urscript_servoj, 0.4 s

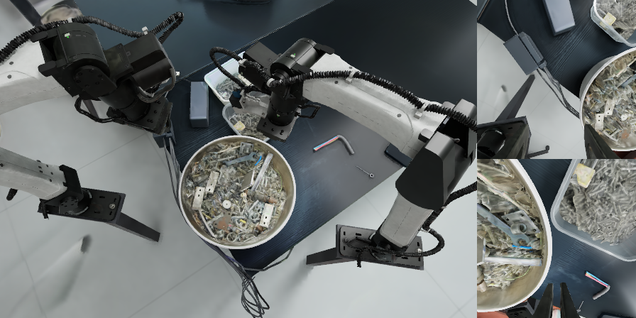R joints 55 108 97 -77 -1 -17, 205 -86 153, 1 4 -100, 95 -30 0, 8. L joints -56 81 82 -81 -5 -46, 157 173 219, 17 -10 -98, -18 -98 7, 56. Camera -118 -46 770, 37 5 -93, 14 -99 0
servoj([0.9656, 1.8874, 1.6999, -1.3484, -0.0130, -0.2966]) # right
rq_move(234) # right
servoj([-0.9856, 1.4121, 1.4316, -1.4178, -0.0837, -0.8001]) # left
rq_move(104) # left

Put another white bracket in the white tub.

servoj([1.0981, 1.5564, 1.3040, -1.0008, -0.0665, -1.0264]) # right
rq_move(207) # right
servoj([-0.9856, 1.4121, 1.4316, -1.4178, -0.0852, -0.8002]) # left
rq_move(107) # left
